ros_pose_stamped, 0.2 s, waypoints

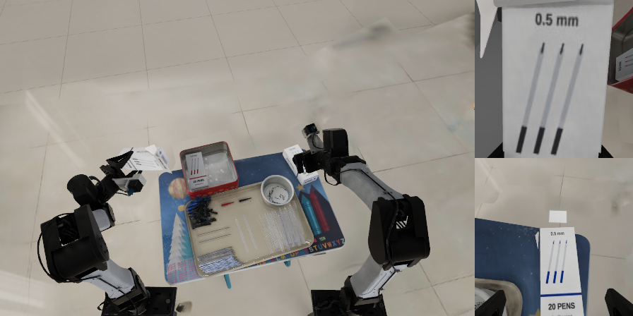R 454 -216 123, 63 26 -73, 38 -92 1, 93. L 382 351 187, 85 -53 -3, -22 -31 -92, 62. Camera -124 13 966, 56 1 -83, 2 -100 0
right_pose: {position: {x: 0.4542, y: -0.2156, z: 0.1234}, orientation: {x: -0.912, y: -0.184, z: -0.361, w: 0.069}}
right_gripper: {position: 0.0932}
left_pose: {position: {x: 0.3823, y: 0.3513, z: 0.1867}, orientation: {x: -0.463, y: 0.547, z: -0.663, w: 0.215}}
left_gripper: {position: 0.0618}

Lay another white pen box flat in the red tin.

right_pose: {position: {x: 0.4559, y: -0.2170, z: 0.1132}, orientation: {x: -0.906, y: -0.197, z: -0.366, w: 0.083}}
right_gripper: {position: 0.0943}
left_pose: {position: {x: 0.3792, y: 0.3475, z: 0.1866}, orientation: {x: -0.458, y: 0.550, z: -0.666, w: 0.210}}
left_gripper: {position: 0.0208}
